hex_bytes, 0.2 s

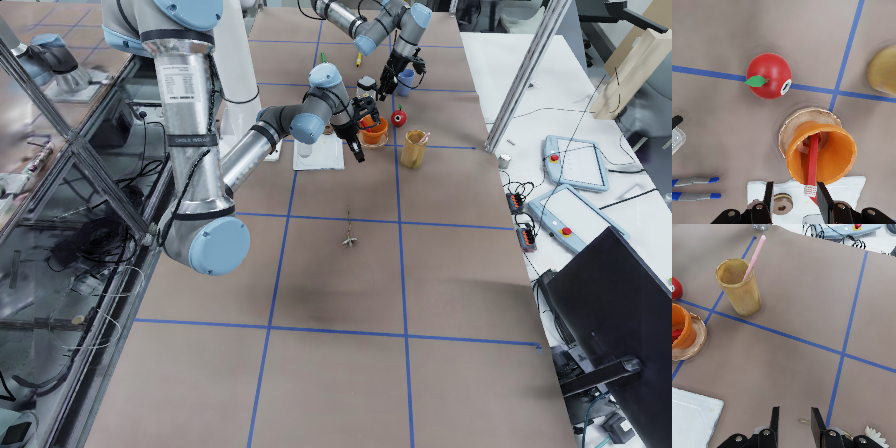R 74 783 815, 33 94 9, 26 0 -97, 35. L 180 838 1207, -36 92 -15, 11 -12 -99, 47. Camera 1006, 0 82 57, 100 0 0

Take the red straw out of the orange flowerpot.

8008008008008008009A07DC90190098E8189EB97B
